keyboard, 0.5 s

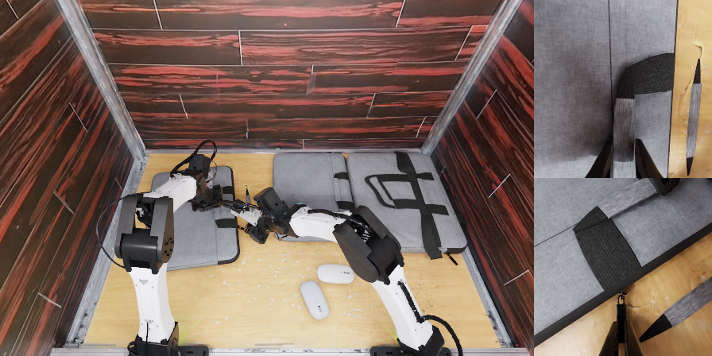R -68 887 499, -60 76 25, 40 2 92, 8. L -181 861 584, 19 92 33, 96 -24 12, 19. Camera 905, -1 78 63, 100 1 0

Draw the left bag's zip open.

R> a3 w17 e1 j1 x8 L> d1 r1 s41 k3 e1 x19
